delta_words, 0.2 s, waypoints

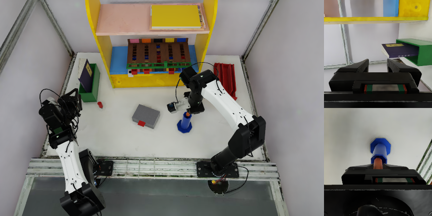R 142 785 430, -5 100 5, 22 6 -97, 18. L -368 719 474, 9 16 98, -2 99 -16, 35. Camera 969, 1 87 49, 100 -1 0

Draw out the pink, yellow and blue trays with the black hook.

R right 5 down 18 tipnear 3 ccw 1 tipleft 1 close 18 L right 0 tipaway 0 open 1
